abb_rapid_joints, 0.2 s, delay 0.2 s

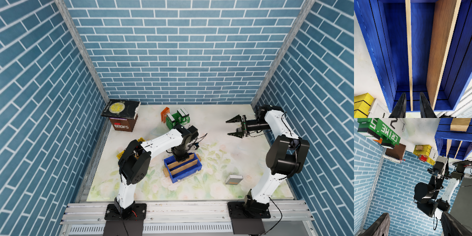R joints -12 108 93 -92 -69 52, 341 -224 254, 12 93 -35, -94 -1 -34, 63. L joints -48 114 92 -72 0 18, 243 40 92, -4 4 -100, -91 -42 2, 19. Camera -130 60 895, 65 -1 -76, -1 -100 1
T_ROB_R: MoveAbsJ [-12.4,107.6,93.3,-91.6,-68.9,52.4], vmax, fine, tool0;
T_ROB_R: g_MoveTo 63.5;
T_ROB_L: MoveAbsJ [-47.6,113.7,92.2,-72.2,0.2,17.6], vmax, fine, tool0;
T_ROB_L: g_MoveTo 19.0;

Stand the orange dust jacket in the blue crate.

T_ROB_R: g_MoveTo 64.1;
T_ROB_L: MoveAbsJ [-47.6,112.4,93.2,-73.1,0.1,17.6], vmax, fine, tool0;
T_ROB_L: g_MoveTo 19.7;
